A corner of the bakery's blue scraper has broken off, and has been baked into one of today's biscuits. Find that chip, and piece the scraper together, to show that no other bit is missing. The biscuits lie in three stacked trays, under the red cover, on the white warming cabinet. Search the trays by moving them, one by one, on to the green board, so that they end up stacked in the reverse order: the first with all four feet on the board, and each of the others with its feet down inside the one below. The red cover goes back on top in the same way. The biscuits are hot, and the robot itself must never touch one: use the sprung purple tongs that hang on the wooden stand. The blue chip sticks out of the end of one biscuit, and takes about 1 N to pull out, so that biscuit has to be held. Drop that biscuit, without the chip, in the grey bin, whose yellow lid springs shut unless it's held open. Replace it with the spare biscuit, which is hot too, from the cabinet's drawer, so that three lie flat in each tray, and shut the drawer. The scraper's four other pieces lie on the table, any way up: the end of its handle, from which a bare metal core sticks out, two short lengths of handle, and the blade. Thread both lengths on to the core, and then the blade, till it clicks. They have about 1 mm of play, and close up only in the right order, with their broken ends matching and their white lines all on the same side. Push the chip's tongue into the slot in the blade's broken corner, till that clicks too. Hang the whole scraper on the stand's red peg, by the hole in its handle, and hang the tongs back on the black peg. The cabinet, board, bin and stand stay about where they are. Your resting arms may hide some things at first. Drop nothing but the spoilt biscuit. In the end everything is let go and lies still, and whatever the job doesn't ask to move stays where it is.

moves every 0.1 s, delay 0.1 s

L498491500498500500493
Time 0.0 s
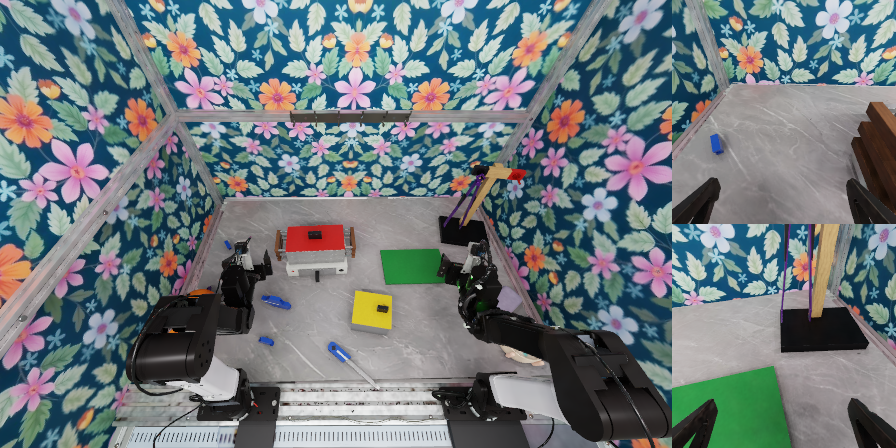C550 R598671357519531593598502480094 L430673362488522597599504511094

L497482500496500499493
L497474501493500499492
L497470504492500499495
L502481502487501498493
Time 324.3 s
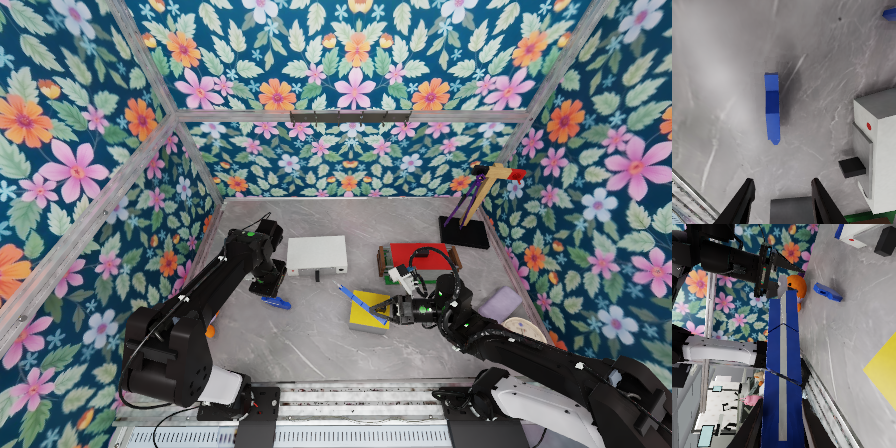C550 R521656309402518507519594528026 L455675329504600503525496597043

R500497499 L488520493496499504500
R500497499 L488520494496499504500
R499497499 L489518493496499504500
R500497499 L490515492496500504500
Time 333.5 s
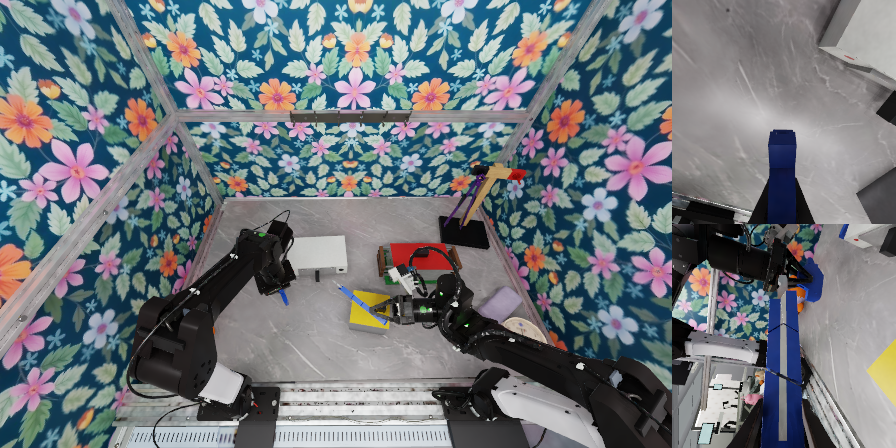C550 R521655309402517506518594529026 L458677331501600504591497541013

L509476509508531500490
L509477509508531500490
L510477509509531500490
L510477509509531500490
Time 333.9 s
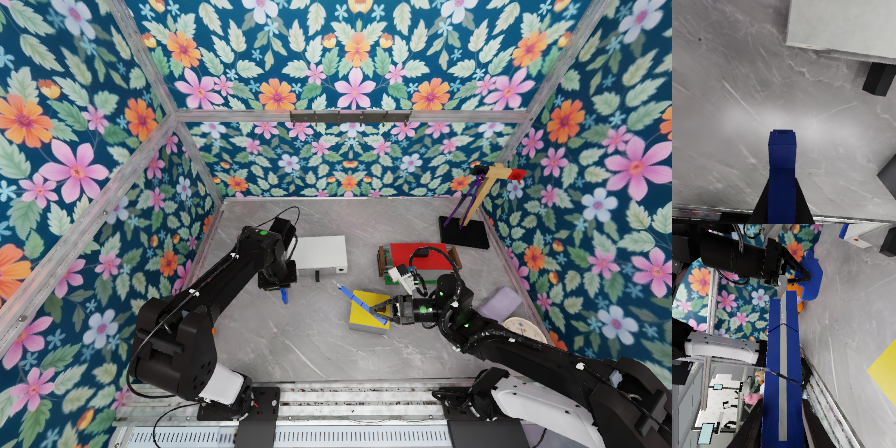C550 R521655309402517506518594529026 L460674332502600506599497514013

L510477509509531500490
L510476510509530500490
L511477510509530500490
L511477510509530500490
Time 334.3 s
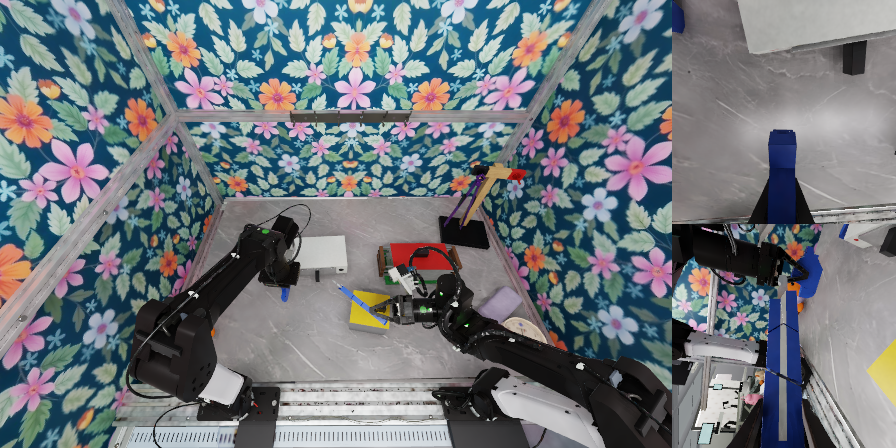C550 R521655309402517506518594529026 L462672333503600508599499486013

L511477509510531500490
L511477509510531500490
L512477509510531500490
L512476511510531500490
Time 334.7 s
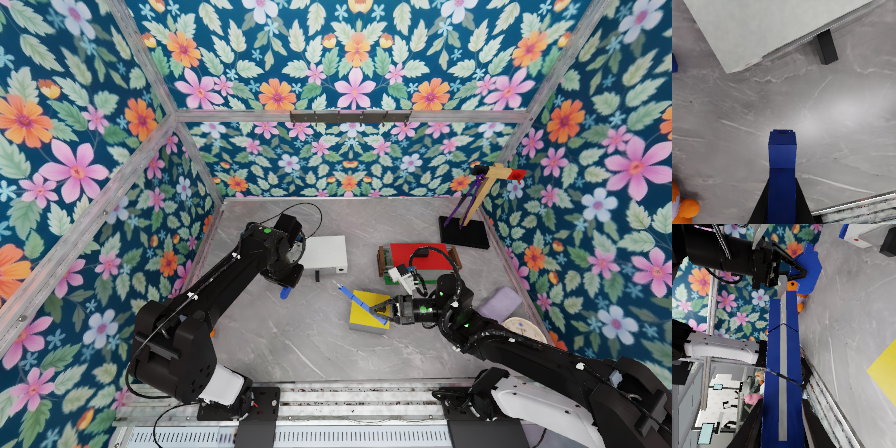C550 R521655309402517506518594529026 L464670334503599510591501459013

L512476511510531500490
L512476510510530500490
L513477509510530500490
L513477509510531501490
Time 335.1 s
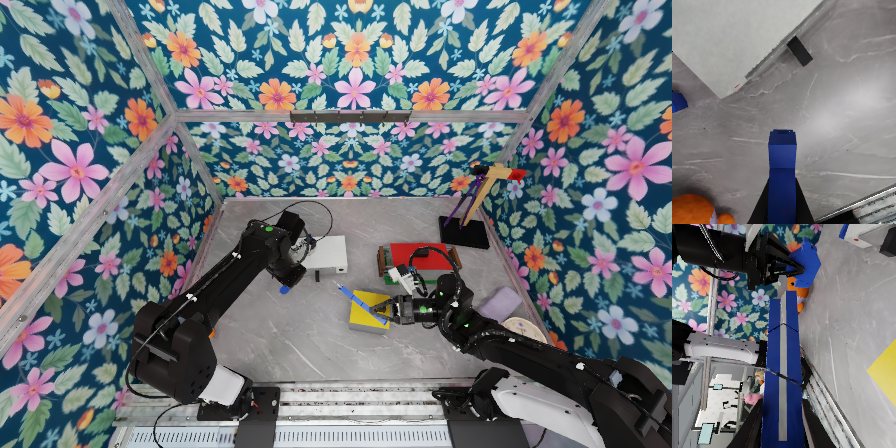C550 R521655309402517506518594529026 L467668335505599513577505436013

L513477509510531500490
L513476509511531500490
L513477509510530500490
L515476509511530500490
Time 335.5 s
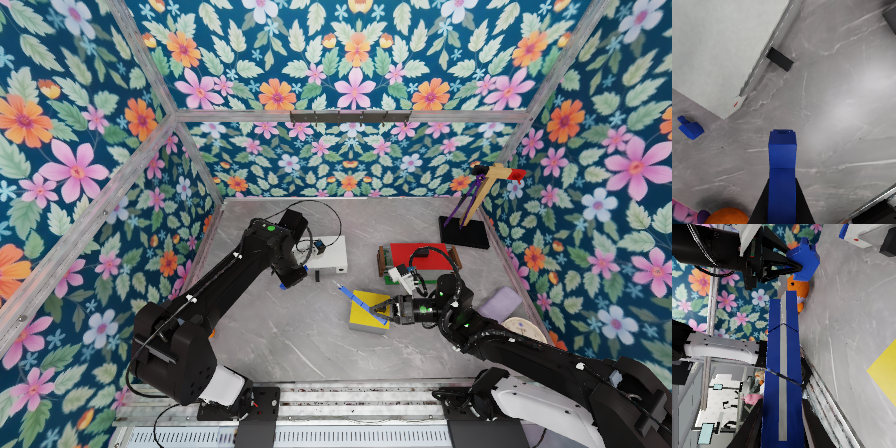C550 R521655309402517506518594529026 L469666336505599515556510418013

L515475510511530500490
L515476509511531500490
L515476509511531501490
L515477508511531501490
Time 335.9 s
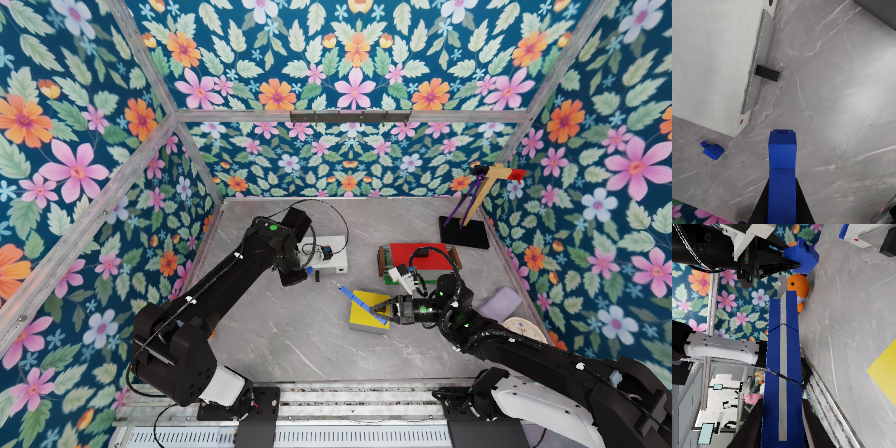C550 R521655309402517506518594529026 L471664337507598517531515406013

L515477508511530501490
L515477508511530501490
L515476509511530500490
L516476509512530500490
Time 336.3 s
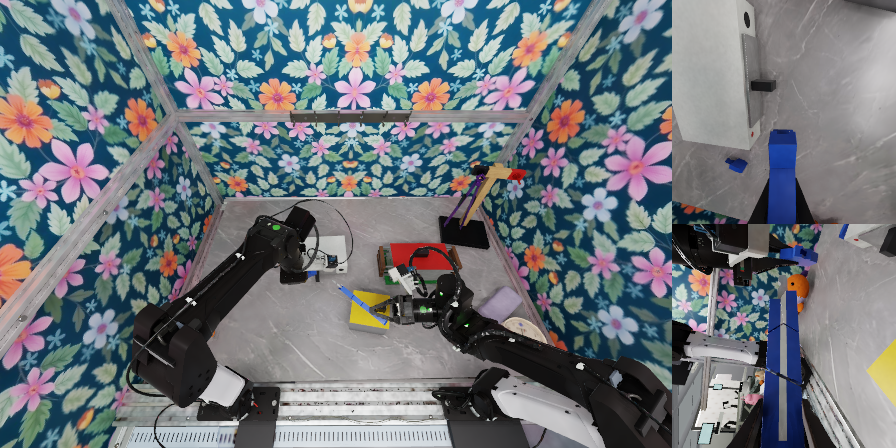C550 R521655309402517506518594529026 L474662337508598519503519402013

L517476508511530500490
L519477507512530500490
L519475508512530500490
L520476507512530500490
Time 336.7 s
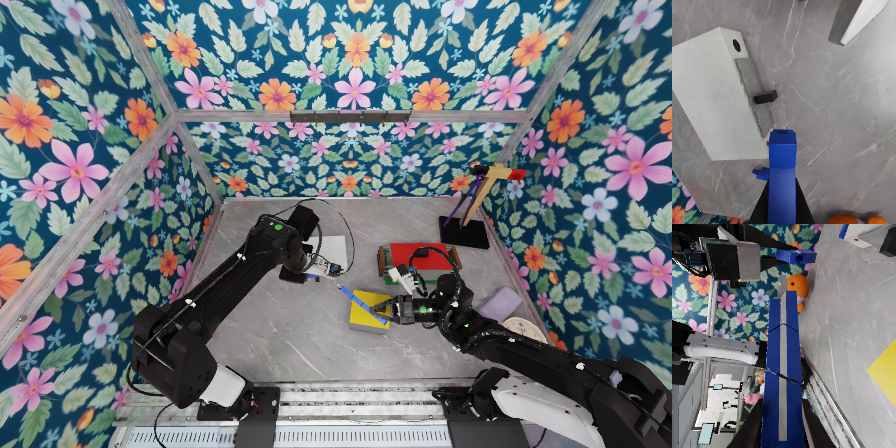C550 R521655309402517506518594529026 L477660337509597521476523406013

L520476508512529500490
L517478508511522499490
L516479507510518498490
L515480506509515497490
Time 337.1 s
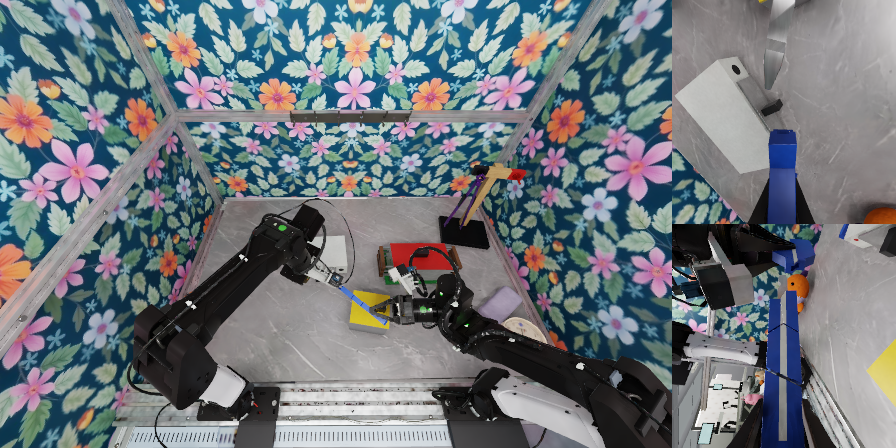C550 R521655309402517506518594529026 L480659337511597523453525415013

L517480505509514497490
L518480505509514496490
L518479505509513496490
L514480506509510495490
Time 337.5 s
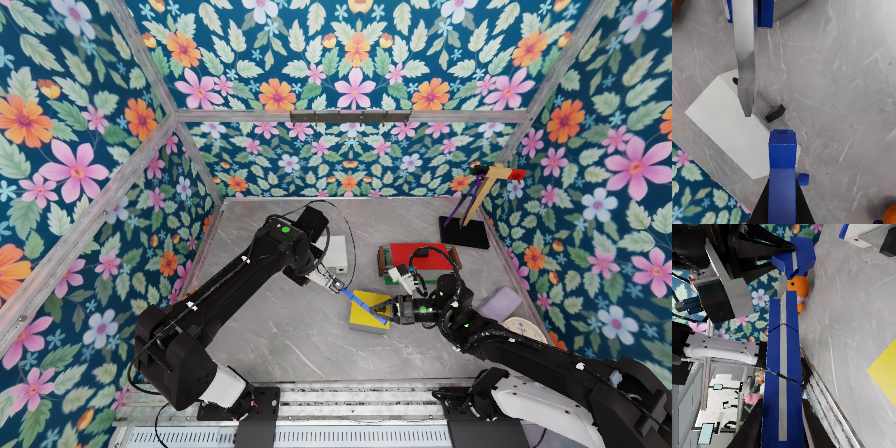C550 R521656309402517506518594529026 L482659336512597523442525422013

L512480507508506495490
L510480508508504494490
L509481507507503494490
L509481507507503494490
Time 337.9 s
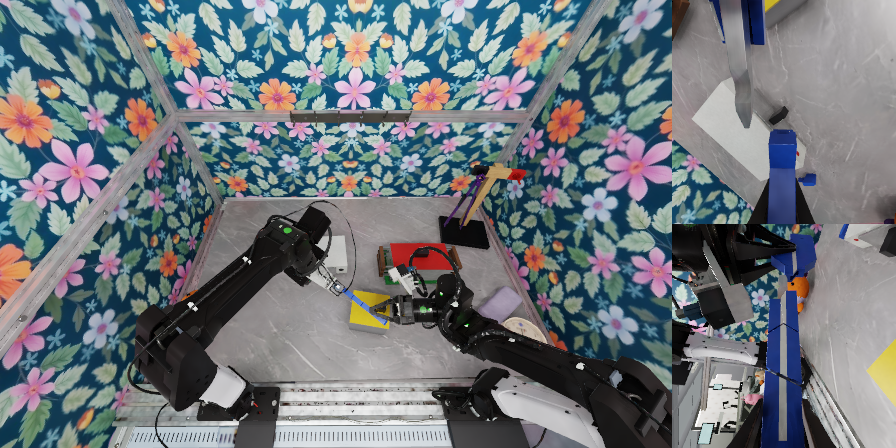C550 R521656309402517506518594529026 L483658336512596524439526425013

L509481506506503494490
L509481506506502494490
L509481506506502494490
L509481506506502494490
L509481506506502494490
L509481506506502494490
L509481506506502494490
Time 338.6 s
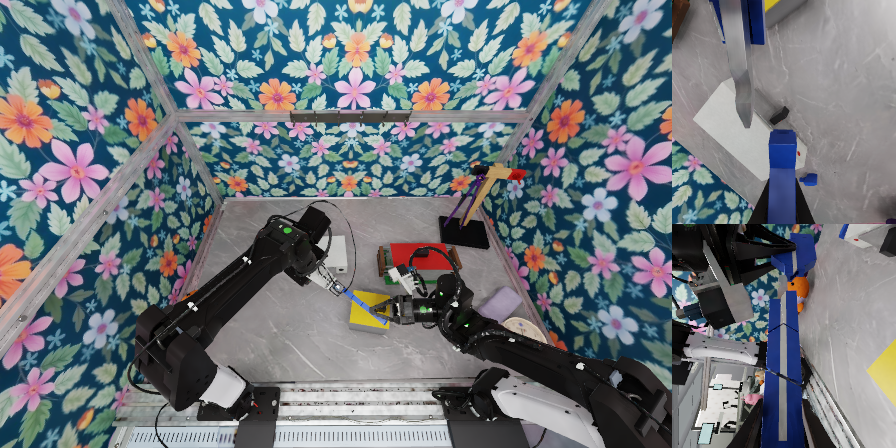C550 R521656309402517506518594529026 L484658336512596524438526426013

L508483505506502494490
L506487503504502495490
L505493501502502497490
L504497500
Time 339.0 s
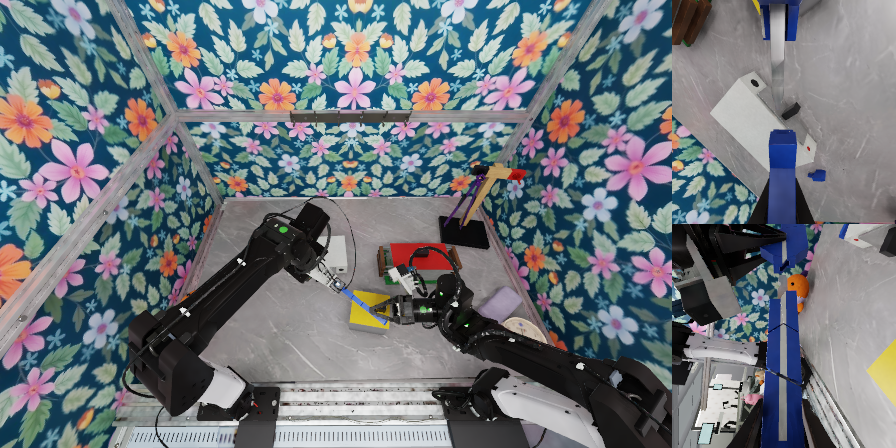C550 R521656309402517506518594529026 L485654338515594529438532428013

L504499500
L504499500
L504499500
L504499500
L504499500
L503499500
L502499501
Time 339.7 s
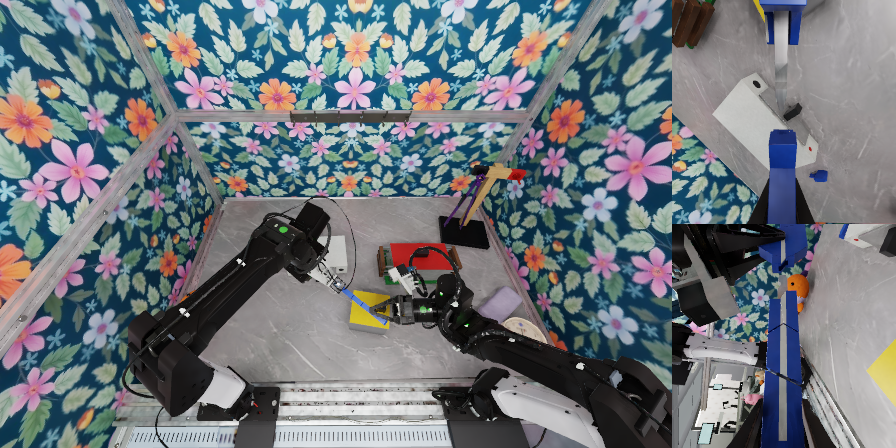C550 R521656309402517506518594529026 L485654337516594529438533429013

hold
hold
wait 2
L501500498500499500508
L503501495501498502500
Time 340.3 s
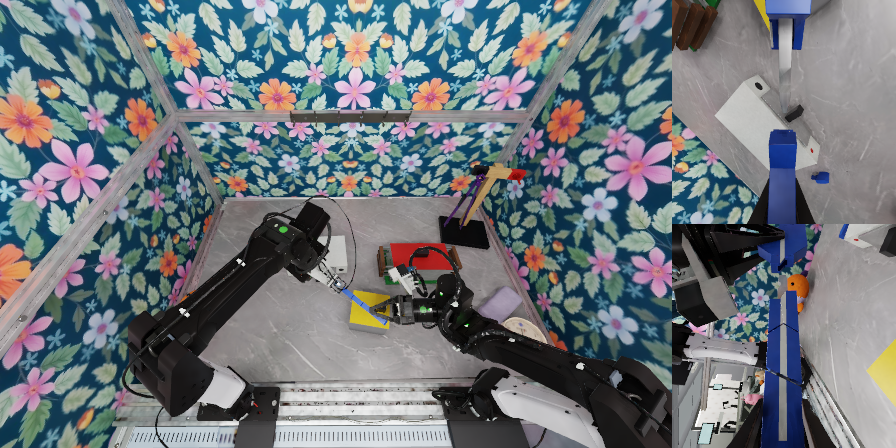C550 R521656309402517506518594529026 L486653338517594529438533429013

L503501494501498502500
L501501496501497502500
L496501499501496502500
L494501500501496502500
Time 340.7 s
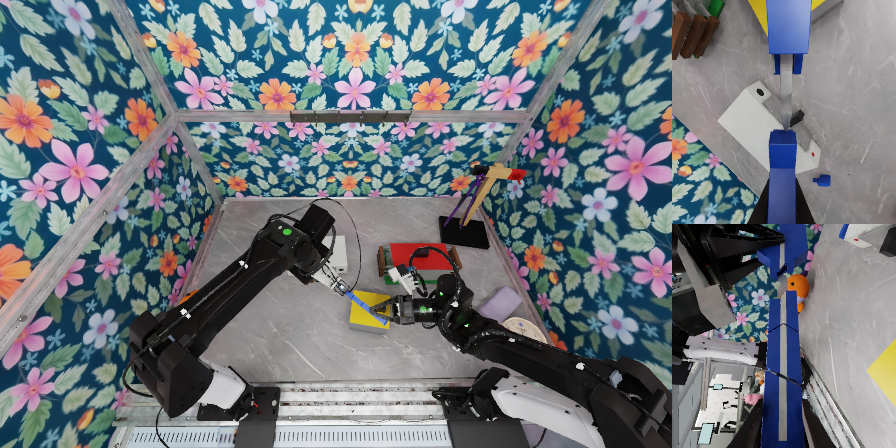C550 R521656309402517506518594529026 L488653336518594529437533430013

L495501500501497502500
L495501499501497502500
L495501499501498502500
L496501499
L496501499
L496502499
L496502500
L496502500
L495502499
L495502500
L495502499
L496502499
L495502499
L495502499
L496502499
L495502499
L495502499
L495502499
L496502499
L495502499
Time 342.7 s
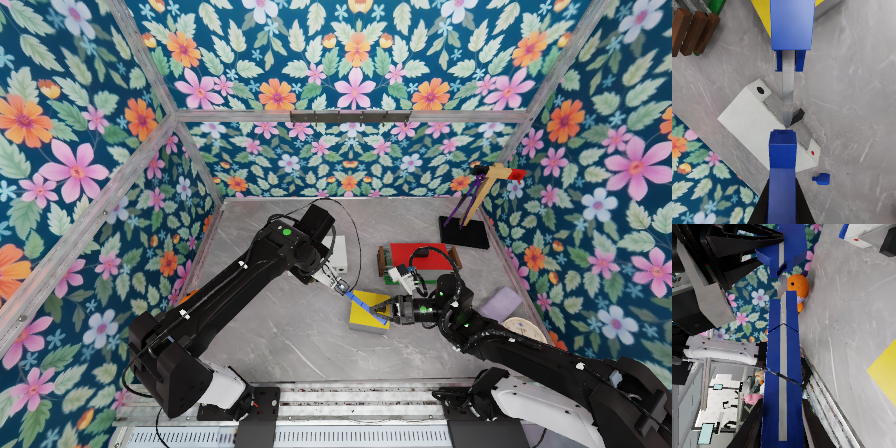C550 R521656309402517506518594529026 L488653336517594530438534429013

L496502499
L496503499
L497503499
L497503499
L497503499
L497503499
L497503499
L497503499
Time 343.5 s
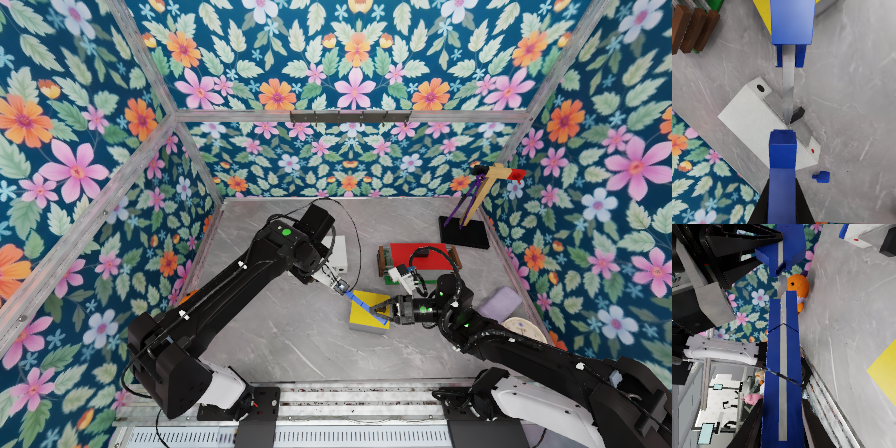C550 R521656309402517506518594529026 L487653336516594531438534429013

L498503498
L498503498
L499502499
hold
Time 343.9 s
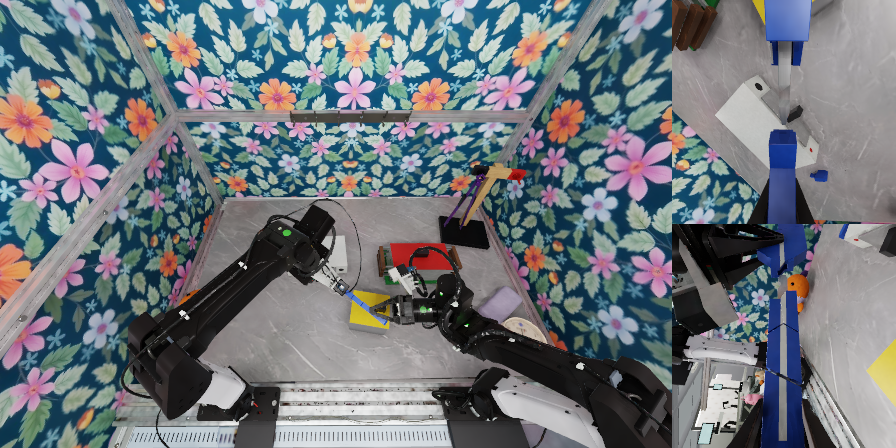C550 R521656309402517506518594529026 L487653336515594531438533429013

hold
L500501499
L501501498
L502501497
L504501496
L504502496
L504503497
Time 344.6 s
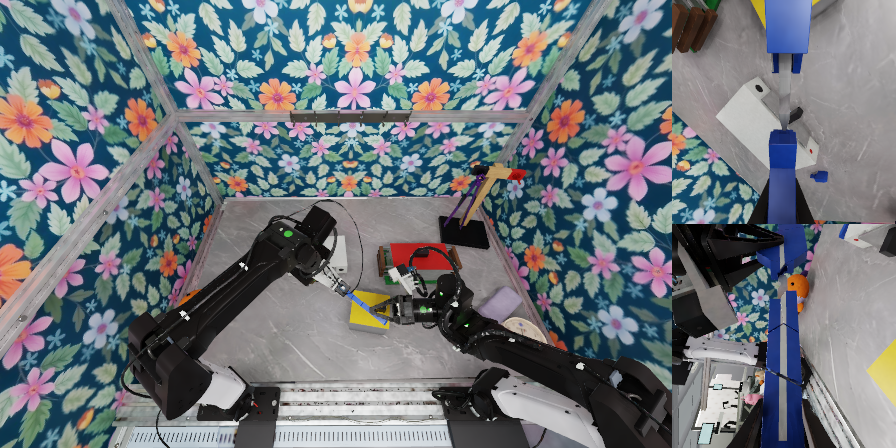C550 R521656309402517506518594529026 L488653336515594531438533429013

L503503497
L503503497
L504503497
L504502496
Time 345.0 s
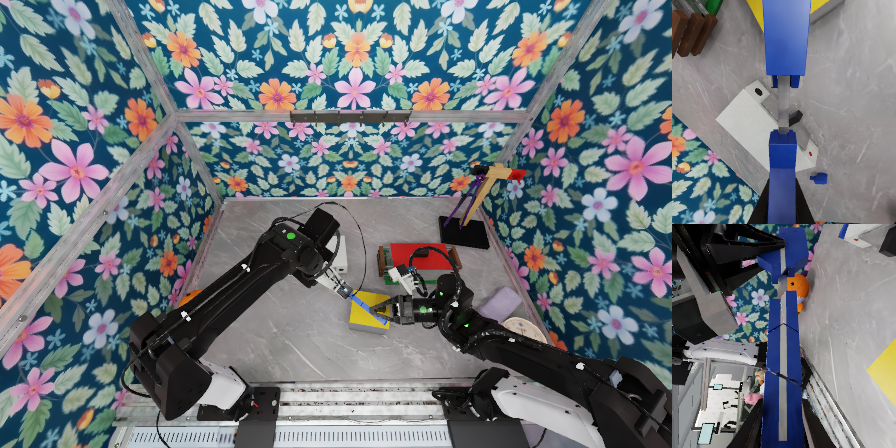C550 R521656309402517506518594529026 L489654335515594531438533429013

L505501495
L504501495
L502500496
L500500498
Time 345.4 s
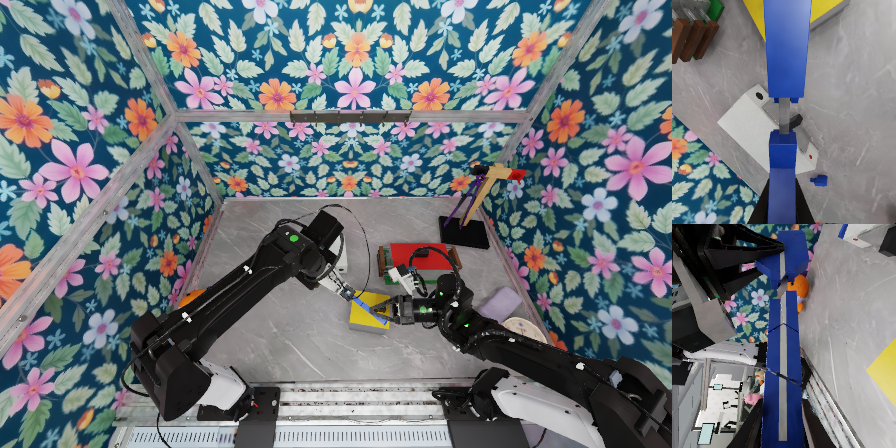C550 R521656309402517506518594529026 L491654333515594531438533429013

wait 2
L502501496498500499500
L505501494497500498500
L507501492497501498500
L509501491497501497500
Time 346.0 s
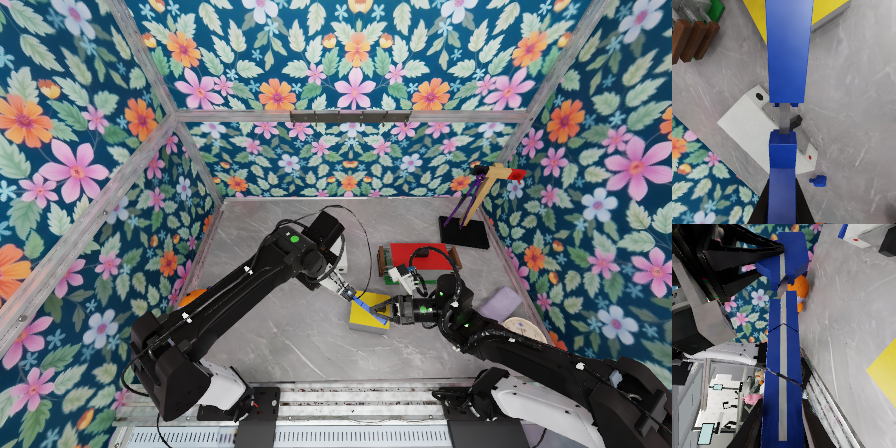C550 R521656309402517506518594529026 L491654333515594531438533429013

L510501490497501498500
L510501490497501498500
L510502490497501498500
L511502489498501498500
